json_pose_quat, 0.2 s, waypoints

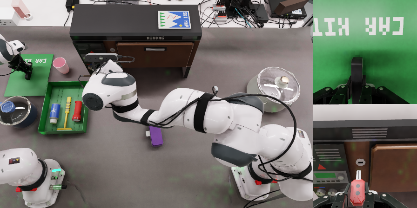R 473 181 304, 83 1 -56, 1 -100 0, 28. L 599 753 27, -1 0 -100, 1 -100 0, 19. Camera -57 0 1049, 39 -4 -92, -3 -100 3
{"right": {"position": [0.473, 0.181, 0.304], "rotation": [0.001, -0.883, -0.004, -0.470], "gripper": 0.028}, "left": {"position": [0.599, 0.753, 0.027], "rotation": [0.002, 1.000, 0.007, -0.003], "gripper": 0.019}}

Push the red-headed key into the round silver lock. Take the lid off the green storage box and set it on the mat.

{"right": {"position": [0.474, 0.180, 0.303], "rotation": [0.001, -0.883, -0.004, -0.469], "gripper": 0.009}, "left": {"position": [0.600, 0.753, 0.027], "rotation": [0.002, 1.000, 0.006, -0.002], "gripper": 0.001}}
